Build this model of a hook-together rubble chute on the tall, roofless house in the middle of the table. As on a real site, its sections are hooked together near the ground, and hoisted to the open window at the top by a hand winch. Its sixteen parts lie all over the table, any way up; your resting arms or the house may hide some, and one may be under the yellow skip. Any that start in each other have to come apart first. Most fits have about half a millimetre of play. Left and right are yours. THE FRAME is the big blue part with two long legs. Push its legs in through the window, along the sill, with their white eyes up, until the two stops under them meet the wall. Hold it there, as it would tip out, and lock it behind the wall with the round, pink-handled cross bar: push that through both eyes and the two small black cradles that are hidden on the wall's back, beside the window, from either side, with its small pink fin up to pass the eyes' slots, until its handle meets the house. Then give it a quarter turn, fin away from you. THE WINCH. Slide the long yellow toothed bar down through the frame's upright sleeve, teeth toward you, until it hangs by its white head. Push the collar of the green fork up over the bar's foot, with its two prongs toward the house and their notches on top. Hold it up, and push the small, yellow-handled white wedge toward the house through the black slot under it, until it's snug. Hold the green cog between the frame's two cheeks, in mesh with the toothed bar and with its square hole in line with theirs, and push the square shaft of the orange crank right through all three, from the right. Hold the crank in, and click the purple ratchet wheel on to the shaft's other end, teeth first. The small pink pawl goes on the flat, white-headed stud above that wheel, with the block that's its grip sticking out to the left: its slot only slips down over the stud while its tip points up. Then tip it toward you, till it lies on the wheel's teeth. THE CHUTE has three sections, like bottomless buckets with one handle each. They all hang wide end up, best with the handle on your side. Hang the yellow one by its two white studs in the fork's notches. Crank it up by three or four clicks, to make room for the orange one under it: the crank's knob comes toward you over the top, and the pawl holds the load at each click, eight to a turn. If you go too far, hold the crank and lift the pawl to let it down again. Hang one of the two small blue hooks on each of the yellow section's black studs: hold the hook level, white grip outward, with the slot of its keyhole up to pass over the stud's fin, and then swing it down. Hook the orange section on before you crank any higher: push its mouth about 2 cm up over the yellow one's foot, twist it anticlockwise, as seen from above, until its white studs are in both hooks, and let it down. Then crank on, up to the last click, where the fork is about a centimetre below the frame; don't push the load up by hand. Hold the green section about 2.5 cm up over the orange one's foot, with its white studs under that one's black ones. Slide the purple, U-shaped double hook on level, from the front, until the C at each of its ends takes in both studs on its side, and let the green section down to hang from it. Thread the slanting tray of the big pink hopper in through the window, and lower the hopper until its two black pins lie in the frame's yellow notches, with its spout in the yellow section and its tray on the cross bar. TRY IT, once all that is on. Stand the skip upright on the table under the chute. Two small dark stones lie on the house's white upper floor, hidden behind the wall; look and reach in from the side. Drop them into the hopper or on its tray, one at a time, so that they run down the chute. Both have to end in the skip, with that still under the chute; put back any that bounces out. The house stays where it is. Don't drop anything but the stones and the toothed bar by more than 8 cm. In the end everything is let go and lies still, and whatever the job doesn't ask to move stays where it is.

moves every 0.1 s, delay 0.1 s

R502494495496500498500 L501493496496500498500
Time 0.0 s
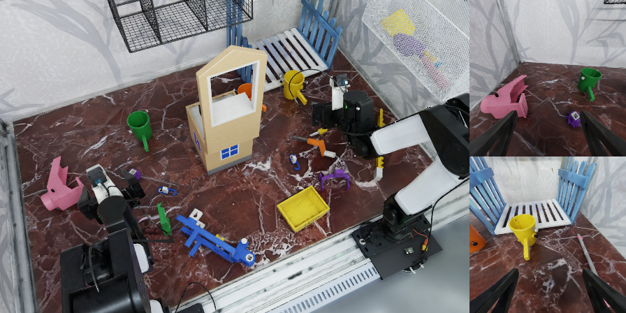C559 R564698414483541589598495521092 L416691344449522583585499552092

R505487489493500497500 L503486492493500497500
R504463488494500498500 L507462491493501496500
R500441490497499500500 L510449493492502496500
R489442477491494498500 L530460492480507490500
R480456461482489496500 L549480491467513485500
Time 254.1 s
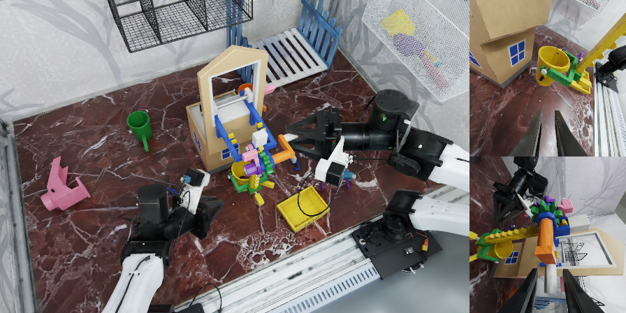C559 R522647345401512507490403521037 L486691330566546559574470440020

hold
R500499501499501500495
R500499501499501500495
R500499501499501500492
R500500502499501500495
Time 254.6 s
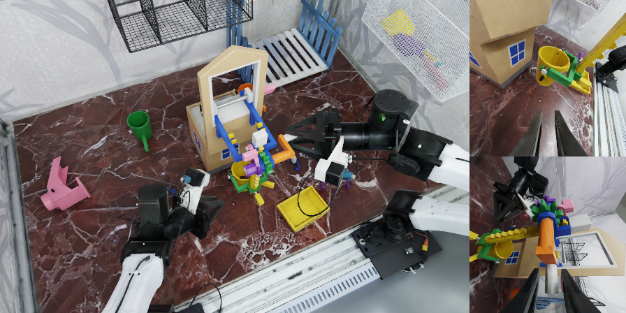C559 R522648345401512507490403521032 L486691330566546559574470440020

R499500502499501500469
R500499502499501500471
R500499501499501500486
R500498501500501500486
R500499501500501500486
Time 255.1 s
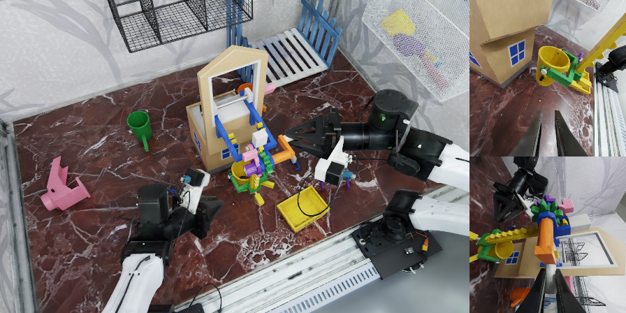C559 R522647345401512507490403522015 L486691330566546559574470440020

hold
hold
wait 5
R499495501499501499490
R499492501498501498490
R500486498498501498490
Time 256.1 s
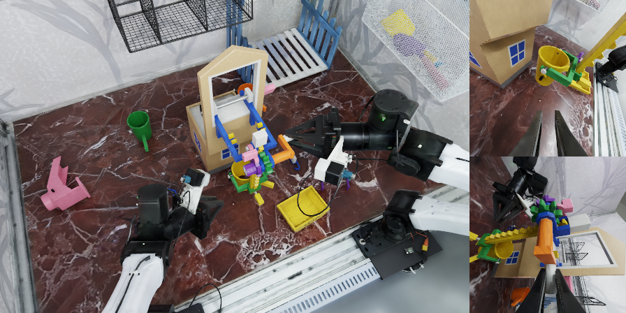C559 R522647345401512507490403522015 L486691330566546559574470440020

R502484496
R505485493499502498490
R506482489
R508482486
R510483482
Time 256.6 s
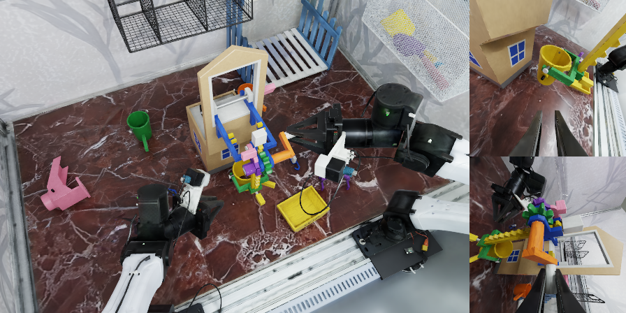C559 R522643345402517511486404525015 L486691330566546559574470440020

R512489479501499502490
R512496478
R511504480
R510509482
R508513484499500499490
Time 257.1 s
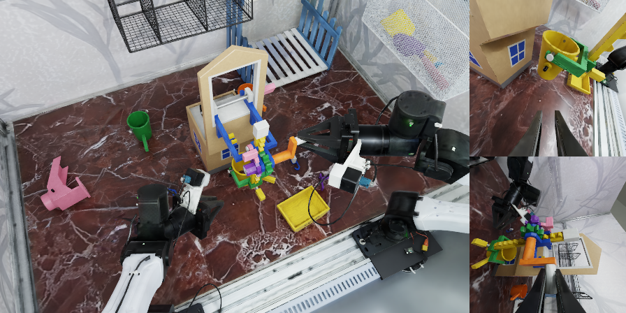C559 R526637337401512510490403522015 L486691330566546559574470440020

R507515486499500500490
R506519488499500501490
R505519489500499501490
R503519491
R501518494500498501490
